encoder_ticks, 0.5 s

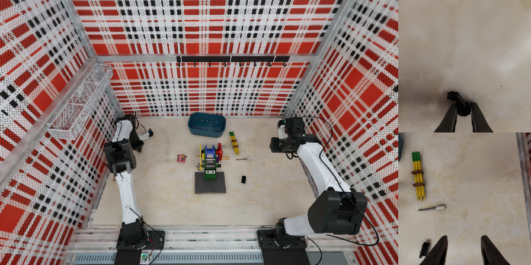R joints -4 82 73 -48 -1 0, 365 -326 196, 52 -1 -85, -5 -100 -2, 39. L joints 14 146 129 -73 0 63, 476 417 15, 1 0 -100, -76 -65 0, 16. Camera -125 52 895, 64 0 -77, -1 -100 0
2004,2985,2873,1498,2042,2049,39,2210,3710,3520,1214,2047,2769,16

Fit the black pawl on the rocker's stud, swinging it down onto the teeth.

2004,2985,2873,1498,2042,2049,39,2209,3719,3534,1204,2046,2769,4
